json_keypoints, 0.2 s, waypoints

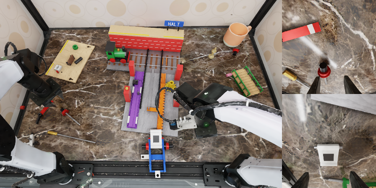R 169 -210 69, 2 -28 -96, 99 10 -1, 65. L 272 371 71, -3 -9 -100, 78 -63 3, 38. Camera -3 5 702, 43 3 -90, 1 -100 -3
{"right": {"points": [167.1, -176.2, 183.7, 127.0, -214.1, 69.1, 211.3, -205.7, 68.1]}, "left": {"points": [275.6, 382.4, 190.5, 294.3, 353.2, 72.1, 249.6, 389.4, 70.1]}}

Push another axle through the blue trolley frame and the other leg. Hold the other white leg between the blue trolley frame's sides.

{"right": {"points": [167.2, -175.5, 184.1, 126.6, -213.8, 69.6, 211.4, -205.3, 68.4]}, "left": {"points": [269.1, 387.3, 190.4, 282.9, 359.5, 70.9, 236.7, 395.3, 71.5]}}
